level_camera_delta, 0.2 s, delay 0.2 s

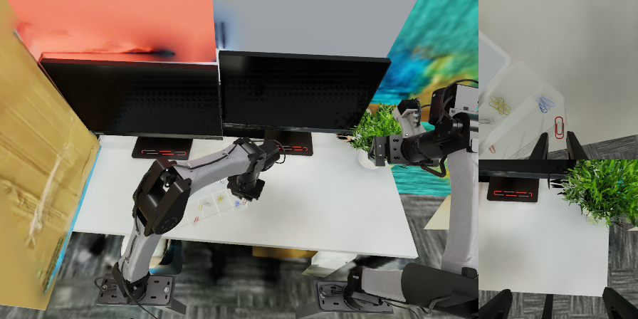R 385 517 373, 1 88 47, 100 -1 -2, 92. L 28 763 375, -1 100 0, 92 1 -40, 20. Camera 838, 1 82 57, 100 -1 0

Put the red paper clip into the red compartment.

R500500500 L500503499500500500501
